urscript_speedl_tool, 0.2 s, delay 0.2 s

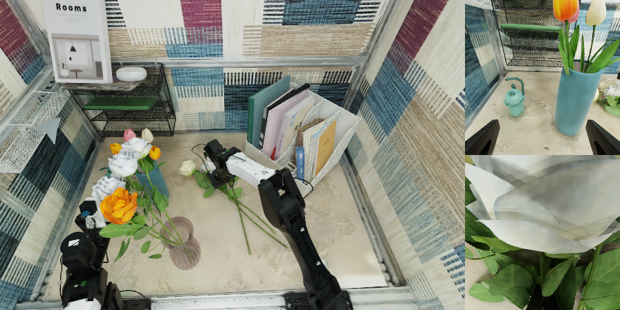R -53 864 557, -17 95 25, 83 0 56, 4. L -372 690 360, -5 10 99, 100 -1 5, 92. Camera 886, 0 78 63, 100 0 0

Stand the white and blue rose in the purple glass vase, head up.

speedl(in_tool([0.071, 0.001, -0.221, 0.02, 0.12, 0.00]), a=5) # right
rq_move(255) # right
speedl(in_tool([0.000, 0.000, 0.000, 0.00, 0.00, 0.00]), a=5) # left
rq_move(0) # left
